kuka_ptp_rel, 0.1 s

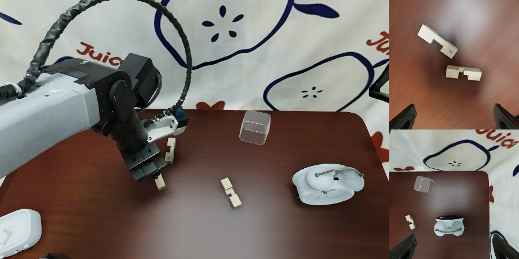R joints -12 77 98 -83 -7 -11, 280 -270 314, 49 1 -87, 2 -100 0, 93. L joints -19 87 64 -62 0 36, 257 142 102, 6 -3 -100, -81 -59 -3, 93. Camera 56 2 552, 52 7 -85, 8 -100 -4

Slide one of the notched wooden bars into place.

L: PTP_REL {A1 -0.36, A2 0.59, A3 -0.34, A4 0.67, A5 -0.09, A6 0.39}
